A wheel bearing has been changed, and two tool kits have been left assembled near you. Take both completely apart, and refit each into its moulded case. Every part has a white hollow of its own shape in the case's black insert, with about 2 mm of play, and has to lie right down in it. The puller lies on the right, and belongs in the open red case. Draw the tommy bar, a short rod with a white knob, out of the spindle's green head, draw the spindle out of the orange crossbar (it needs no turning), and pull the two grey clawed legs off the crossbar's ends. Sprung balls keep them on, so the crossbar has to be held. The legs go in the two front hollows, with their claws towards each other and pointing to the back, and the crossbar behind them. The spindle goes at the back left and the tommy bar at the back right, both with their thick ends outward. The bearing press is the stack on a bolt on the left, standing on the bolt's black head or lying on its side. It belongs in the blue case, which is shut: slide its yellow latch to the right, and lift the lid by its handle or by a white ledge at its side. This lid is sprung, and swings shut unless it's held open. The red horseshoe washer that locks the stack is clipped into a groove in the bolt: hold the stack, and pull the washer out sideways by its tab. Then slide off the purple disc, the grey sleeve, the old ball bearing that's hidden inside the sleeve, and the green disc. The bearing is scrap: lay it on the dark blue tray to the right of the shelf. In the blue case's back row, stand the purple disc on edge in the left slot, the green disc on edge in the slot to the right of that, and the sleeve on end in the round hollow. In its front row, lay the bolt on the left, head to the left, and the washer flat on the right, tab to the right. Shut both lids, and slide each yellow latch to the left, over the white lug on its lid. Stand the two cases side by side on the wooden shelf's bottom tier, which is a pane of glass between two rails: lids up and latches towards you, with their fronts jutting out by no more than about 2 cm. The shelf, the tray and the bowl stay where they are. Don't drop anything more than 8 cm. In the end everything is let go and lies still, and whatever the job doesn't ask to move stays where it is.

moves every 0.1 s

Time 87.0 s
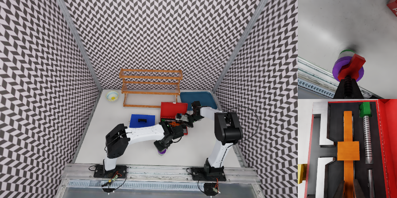C550 R560721368443582505507499600014 L520707318498600501583501556011

L500501502503499501490
L500501502503499501490
L500500502503500501490
L500500502503500501490
L500500502
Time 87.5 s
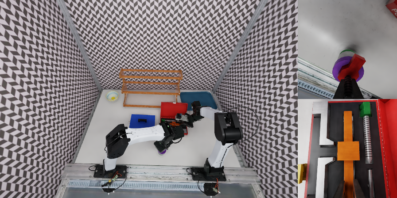C550 R560721368443582505507499600014 L520707318497600503583501556011

L499500502
hold
hold
hold
R500499500500499501514 L499500500500500501524
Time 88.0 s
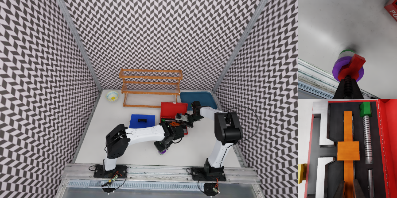C550 R560721368443582505507499600014 L520707318497600504582500557011

R500499500500500501508 L499500500500500501524
R500499501500500501506 L499500500499500501518
R499500503
R499501504 L500500498
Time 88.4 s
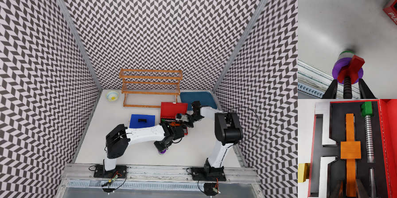C550 R560721367443582504507500600022 L520707319497600505582500557034

R499501504 L500500498
R499501503 L500500498
R499501503
R499501502 L501501498
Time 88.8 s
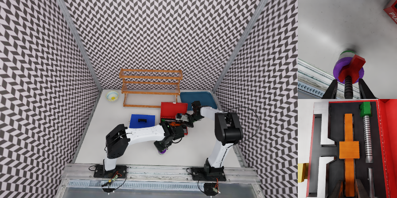C550 R560721367443582505507500600022 L520707319496600505582500557034

R500494501 L501492498
R502486499 L501484498
R505469501499499498500 L498472501501502499500
R506454503498499496500 L493466503502503499500
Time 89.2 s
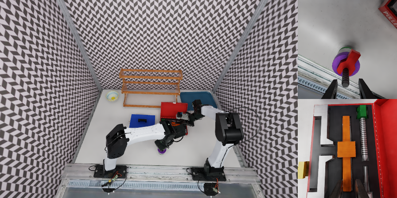C550 R561716369443582506507498600022 L521702319497600504583500557034

R507442515499500488494 L475472515507514498492
R510440521499500480494 L460475526513524496492
R512447532500502472492 L443488543522533497486
R513460538499504467495 L439501555529539498490
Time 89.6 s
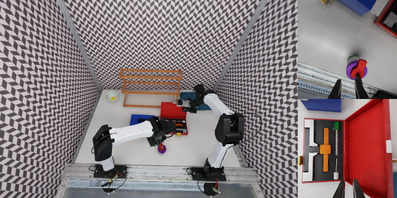C550 R563691385456588518506483598013 L507697325501599513592493539019

R514483544499507465494 L441517560533540503487
R518497548500510463500 L446524562534539506492
R518514544502511466500 L458527558533533508494
R517523542504511469500 L468526555531528508500
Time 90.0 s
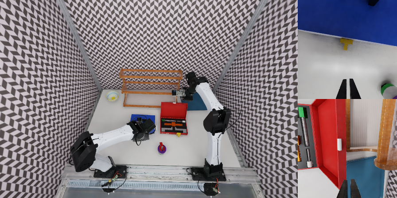C550 R564685403485595527505474596006 L485708338501594534600496507005

R514529526501509477494 L480520541524520507495
R510528519501507484494 L485514530518512505500
R508519508500505490500 L495502522514507501500
R505512505500503494500 L499496517511503499500
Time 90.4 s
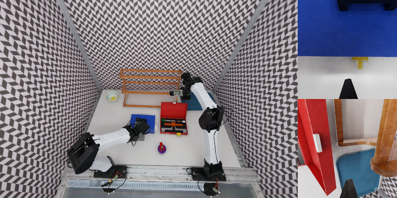C550 R567690409499596528505472596000 L479716344501590543600502494000

R502511503499502496500 L502492513509502498500
R501511502499502497500 L501493511508501499500
R501511502499502497500 L500493509507500499500
R501511502499502497500 L500494509507500499500
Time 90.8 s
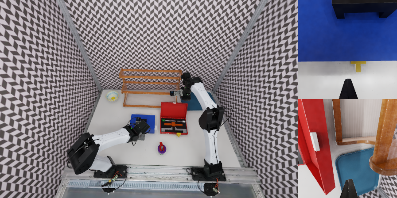C550 R567690409500596529506471596000 L480715346502589546600502493000

R500511501499502497500 L499495507506500499500
R499510500 L499498504504500499500
R499507500 L499499502
R500503500
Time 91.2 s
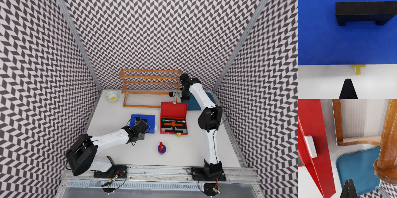C550 R567693409503596528506472596000 L480714347503586550600501493000

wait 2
R500498500
R500497500
R500497500
R500497500
R500498500
R500497500
R500497500
R500497500
R500498500
R500497500
R500498500
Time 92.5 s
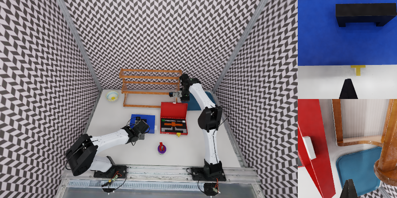C550 R567693409504596528507472596000 L480713348503586551600501493000

R500498500
hold
hold
R499508502 L501509502
R497518504501499501500 L502518505500500499500
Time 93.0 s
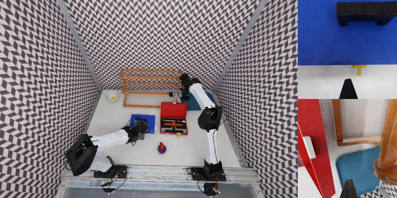C550 R567694410504596528507472596000 L479714347502586551600501493000

R496526503 L502524505
R496529501 L503526505
R495512504504499502500 L513516505501501498500
R495496506506499503500 L521507505
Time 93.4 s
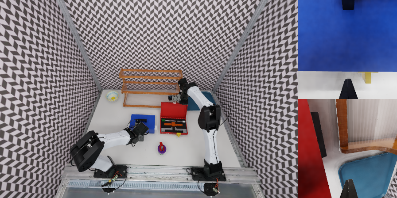C550 R567704409504597525506475597000 L478722347500587549600503494000

R495486496504499502500 L531501505
R495482487503498502500 L538496505502500497500
R495476469503499502500 L538493507503499497500
R494472455503499502500 L531494507503498498500
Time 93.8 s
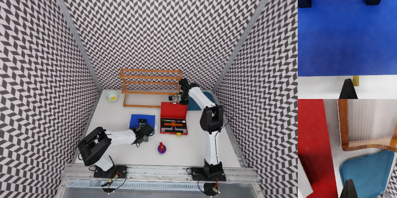C550 R567700405503596529506471596000 L487723347502587548600502492000

R494474446503504503500 L519495505502498498500
R494480446503510504500 L512496504502498499500
R494489452508525510500 L508496504
R495494458513539516500 L508497504
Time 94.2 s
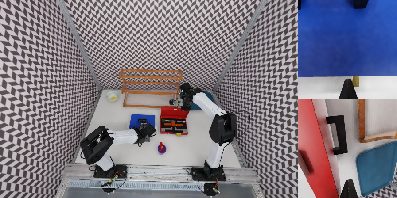C550 R565694390503595531514469594000 L489723347502587549600502493000

R495500458517547521500 L508497504
R494502461519551524500 L508497504
R494508465521552527500 L507497504
R495511470522552529500 L505497503
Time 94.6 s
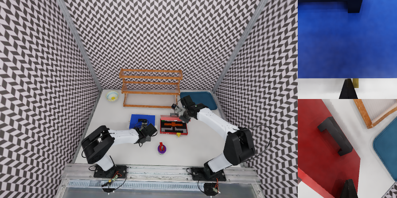C550 R563696371502591542557464574000 L490722348502587549600502493000

R496517475523551531500 L503498502
R496520480523550533500
R497521487523545533500
R497519493522542532500
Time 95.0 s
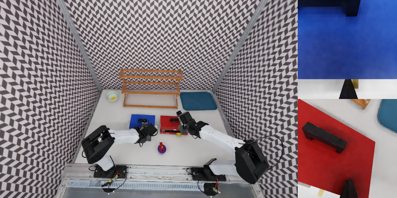C550 R562708357503582557592475531000 L491722348502587550600501494000

R497516499521537530500
R496514503521533529500
R499511505518525522500
R500507506514518516500
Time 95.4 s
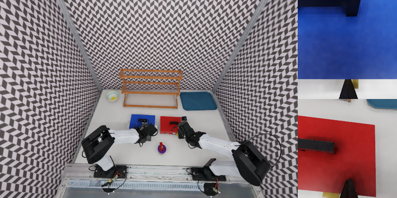C550 R562716354504575566600493502000 L491722348502587550600501494000

R501502507510511509500
R502502504506507505500
R503496498504504502500
R504490494502503500500
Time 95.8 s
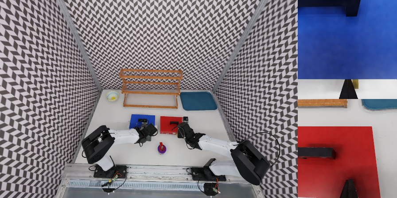C550 R561716355503572569600499496000 L491722348502587550600501494000

R504484486502503499500
R504478481502503498500
R501486477504503499500
R500497475505504500500
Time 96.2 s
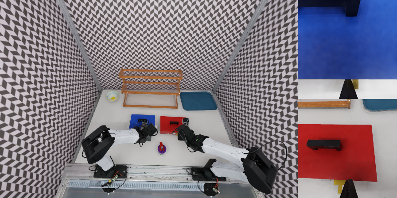C550 R559710349501571570600501498000 L491722348502586550600501494000

R504510479504505499500
R509517484503506498500
R510519496504506499500
R506522504505505500500
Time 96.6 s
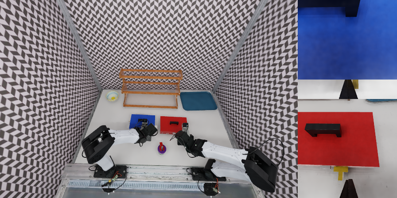C550 R559716343503572570600499497000 L491722348502586550600501494000

R503524507505504501500
R502521509506503502500
R501510508507503503500
R501502507506502502500
